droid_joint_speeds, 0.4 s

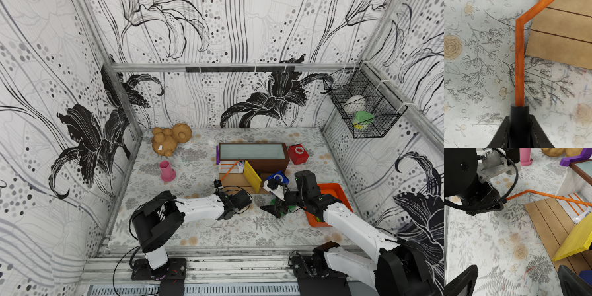R joints 19 61 31 -16 -40 -33, 224 -115 140, 29 78 -56, 93 -35 0, 88. L joints -60 99 56 -37 -26 -69, 231 70 46, 48 10 -87, 21 -98 0, 17. Camera -146 69 908, 64 -1 -77, -2 -100 0

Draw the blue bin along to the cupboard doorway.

[0.00, 0.00, 0.00, 0.00, 0.00, 0.00, 0.00, -0.14, 0.10, 0.14, -0.20, -0.01, -0.35, 1.00]
